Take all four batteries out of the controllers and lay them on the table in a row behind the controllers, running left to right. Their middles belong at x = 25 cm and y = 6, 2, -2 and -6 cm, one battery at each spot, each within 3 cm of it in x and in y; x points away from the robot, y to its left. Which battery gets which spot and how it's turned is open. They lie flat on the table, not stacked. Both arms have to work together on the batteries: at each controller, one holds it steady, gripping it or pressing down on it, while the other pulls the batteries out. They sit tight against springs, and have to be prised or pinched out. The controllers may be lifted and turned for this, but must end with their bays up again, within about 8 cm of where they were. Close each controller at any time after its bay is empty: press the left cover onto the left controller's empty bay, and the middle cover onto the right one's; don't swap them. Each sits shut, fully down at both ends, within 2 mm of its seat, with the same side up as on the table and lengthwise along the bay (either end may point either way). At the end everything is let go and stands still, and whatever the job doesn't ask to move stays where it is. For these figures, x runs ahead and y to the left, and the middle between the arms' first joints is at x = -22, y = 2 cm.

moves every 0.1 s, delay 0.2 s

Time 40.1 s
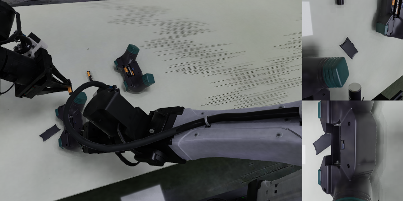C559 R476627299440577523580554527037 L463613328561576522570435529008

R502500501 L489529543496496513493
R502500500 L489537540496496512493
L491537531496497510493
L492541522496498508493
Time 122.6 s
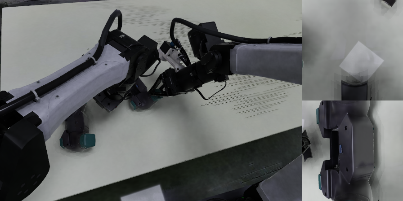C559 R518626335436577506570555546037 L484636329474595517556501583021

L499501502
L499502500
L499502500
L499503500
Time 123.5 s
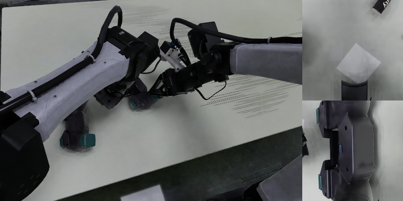C559 R518626335436577506570555546037 L484634331474595519556498583021

L500499499
L500495499500500500500
L500486500500501499500
L500477500501502498500
L502470502503505495500
L503467502503508493500
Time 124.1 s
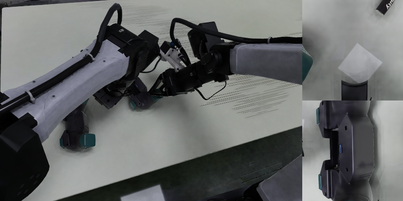C559 R518626335436577506570555546037 L484631330473595518556500583021

L503469499504512490500
L503477500505515487500
L506489499503517487500
L511498501501518488500
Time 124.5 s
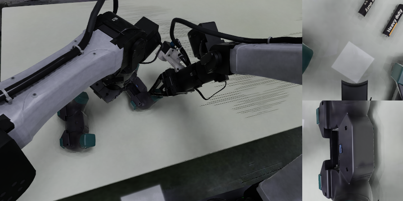C559 R518626335436577506570555546037 L486623331482595526561490579021

L523504505500518489500
L529506507500517490500
L527505507500514492500
L527507508500512493500
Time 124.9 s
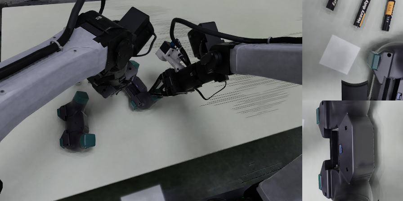C559 R518626335436577506570555546037 L490621334498594533569477568021

L526512509500510494500
L524518508499508496500
L521519505498508497500
L519516503498507497500
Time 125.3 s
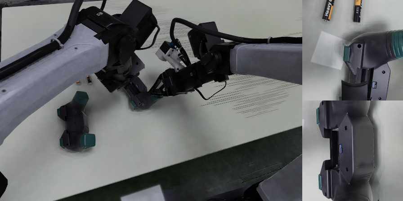C559 R518626335436577506570555546037 L496619338508593536573470562021

L518515502498507497500
L517515502499506497500
L517517502498506498500
L516518501498506498500
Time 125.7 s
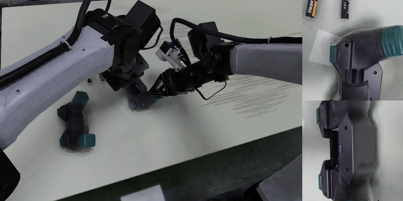C559 R518626335436577506570555546037 L499620340511593536574468560021

L513519499498505499500
L510519497497505499500
L509518497497504499500
L508518496497504500500
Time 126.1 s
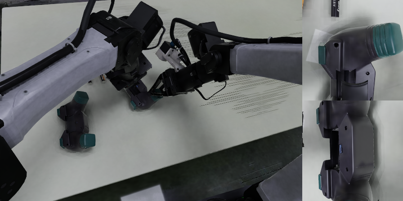C559 R518626335436577506570555546037 L501621341513592537574466558021

L508518496497504500500
L508518496497504500500
L507518496497504500500
L506516496497504500500
L503511496498503500500
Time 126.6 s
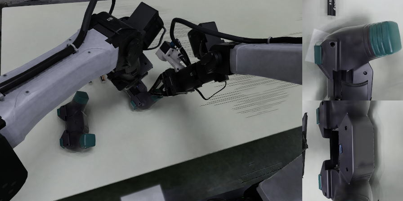C559 R518626335436577506570555546037 L502622341514592537574466558021

L501507497
L499505497
L499502499
hold
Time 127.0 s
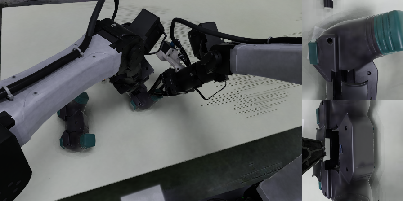C559 R518626335436577506570555546037 L503626340515593535576467556021

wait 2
L499502500500500501500
L498505500499501503500
L498507499499501503500
L498509500499501503500
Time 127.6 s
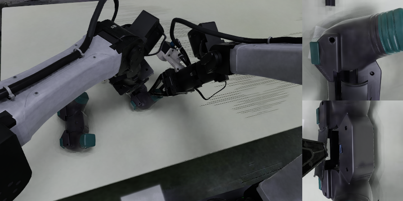C559 R518626335436577506570555546037 L503626340515593534576467556021

L498507501
L498507501499500502500
L498507500
L498507501
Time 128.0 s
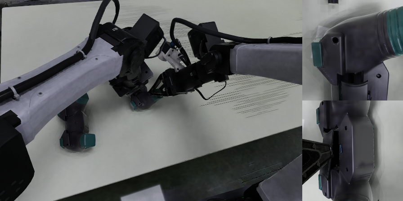C559 R518626335436577506570555546037 L503629340514594533578469555021

L498504501
L498504501
L498505501
L497505501
L498505502
L498506502
L498506502503498504500
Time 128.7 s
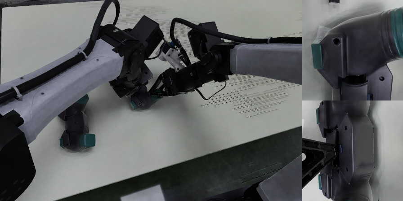C559 R518626335436577506570555546037 L503630340513594532578470555021

L498507502506497505500
L498508500508496507500
L497510494506495508500
L496509494503496506500
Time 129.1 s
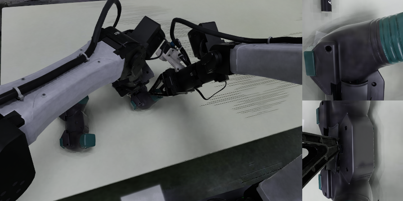C559 R518626335436577506570555546037 L503629342512592538578467554021

L496509494500496504500
L495508494498497502500
L497508494498498501500
L497508494498498501500
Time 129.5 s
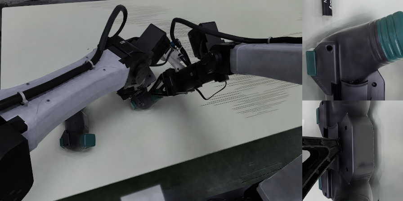C559 R518626335436577506570555546037 L503630342507589544578468553021

L497508494497498501500
L498508495
L499507496
L499507496
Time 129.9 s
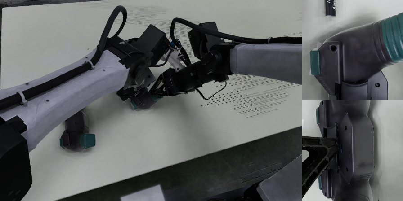C559 R518626335436577506570555547037 L503630341506589544578468554021

L499506496
L500506497
L500506497
L500506498
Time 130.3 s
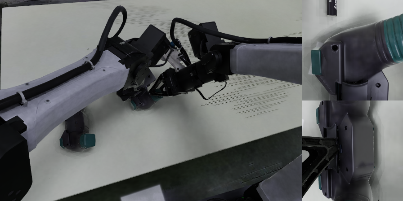C559 R518626335436577506570554547037 L503630341506590544577468555021

L500505498
L500505498
L500505499
L500505499
L500505499
L501505499
L501505499
L501505499
L501504500
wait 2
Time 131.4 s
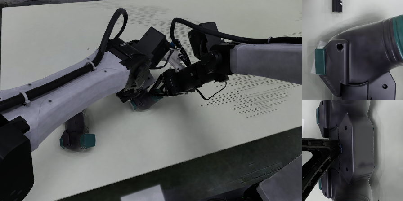C559 R518626335436577505570555546037 L503631340505590543577470556021

L500500500500501500514
L500500500500500500509
hold
hold
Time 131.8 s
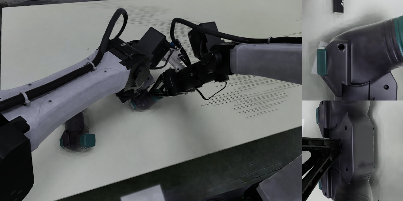C559 R518626335436577505570555546037 L502632340504590543577470556029

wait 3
L501494501502500499500
L502488502503500498500
L502485502503500498500
L502481502503501497500
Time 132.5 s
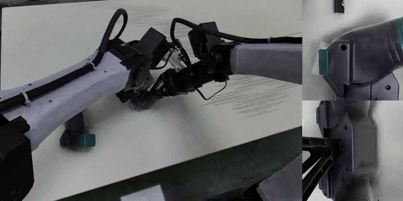C559 R518626335436577505570555546037 L502632340504590543577470556030

L502481502503501497500
L502481502503500498500
L502482502503500498500
L502481502503500497500
L502481502503501497500
L502481502503501497500
L502482502503500498500
L502482502503500498500
L502483502503500498500
L501484502503500498500
L499487503503500499500
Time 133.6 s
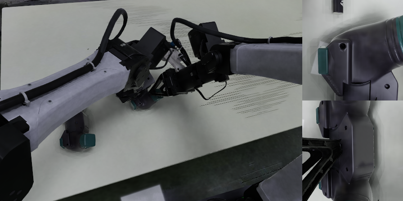C559 R518626335436577506570555546037 L503631340505590543577469556030

L498490504503499500500
L497495504
L497498504
L497499504
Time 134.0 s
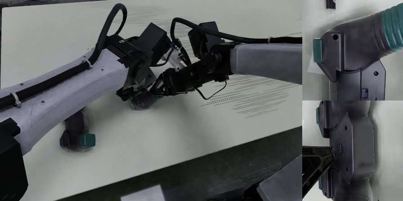C559 R518626335436577506570555546037 L504628340508590543577467555030

L497499504
L498499503
L498499503
L498499502
hold
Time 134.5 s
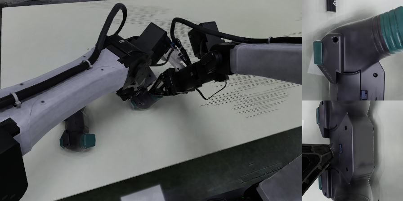C559 R518626335436577506570555546037 L503628340507589544577467555030

hold
hold
L501500500500500500470
L501500500500500500470
